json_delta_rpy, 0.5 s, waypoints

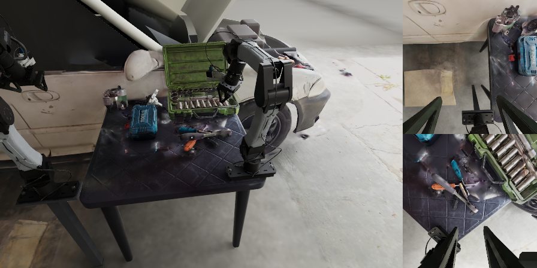R 249 -323 218, 16 22 -96, 77 -64 -2, 45. L 273 431 310, 43 -1 -90, -2 -100 0, 92. Camera -593 -101 730, 76 -11 -64, -14 -99 0

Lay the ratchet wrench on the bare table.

{"right": {"position": {"x": -11.7, "y": 67.1, "z": -72.3}, "rotation": {"roll": -5.9, "pitch": 4.7, "yaw": 36.8}}}
